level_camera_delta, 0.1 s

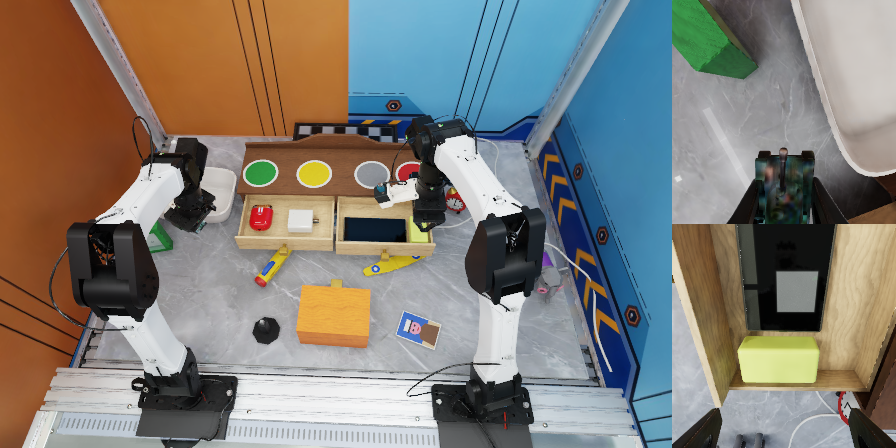R 188 760 513, 3 100 0, 2 0 100, 85. L -355 792 514, -24 96 13, 44 -1 90, 34. Camera 905, -1 84 54, 100 2 0

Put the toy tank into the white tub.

R500500500500500500499 L496491531498507498466
